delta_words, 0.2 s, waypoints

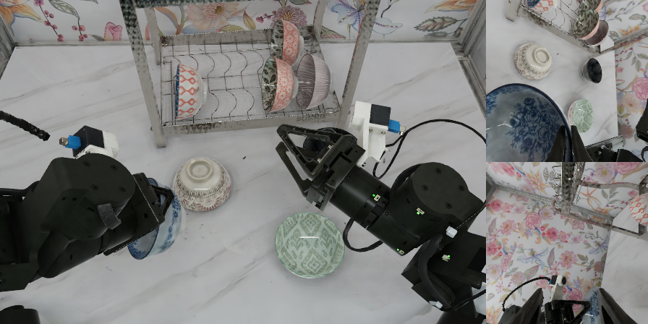R 55 429 338, -77 -14 63, 5 96 27, 55. L -107 492 293, 44 61 66, 75 -65 10, 7. Camera 708, 0 81 58, 100 0 0

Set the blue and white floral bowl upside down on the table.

R left 28 down 12 near 20 tipaway 1 ccw 4 tipleft 1 open 8 L right 4 up 52 away 4 tipaway 5 cw 3 tipright 17 close 7
